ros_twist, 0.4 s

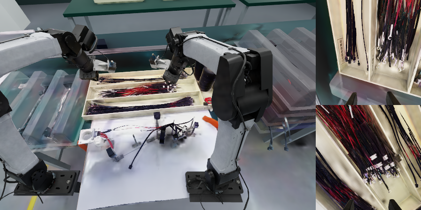R 422 -164 148, 30 16 -94, 87 -45 20, 42. L 434 192 159, 38 4 -92, -92 -11 -38, 37. Camera -65 -108 607, 59 0 -81, 0 -100 0

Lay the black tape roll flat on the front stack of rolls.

right_twist: {linear: {x: -0.088, y: 0.015, z: 0.049}, angular: {x: 0.26, y: 0.06, z: -0.38}}
right_gripper: {position: 0.043}
left_twist: {linear: {x: -0.001, y: -0.001, z: -0.003}, angular: {x: 0.00, y: 0.01, z: 0.00}}
left_gripper: {position: 0.037}
